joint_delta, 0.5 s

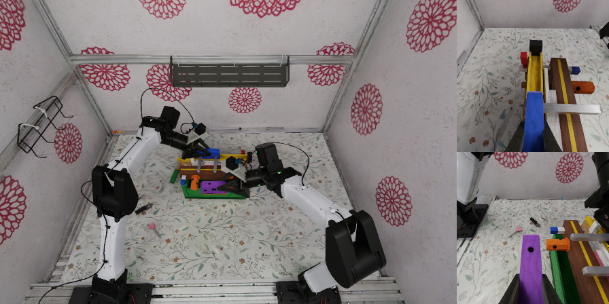R joints 23 88 61 -17 -59 -38, 286 -28 227, 3 94 -35, 100 -3 0, 22. L joints -16 131 124 -61 58 62, 444 26 209, -4 -87 -50, -100 3 2, 18. Camera -117 -51 881, 64 0 -77, -1 -100 -1

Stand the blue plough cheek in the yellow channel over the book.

R519552549526525529478 L500498495507502500482
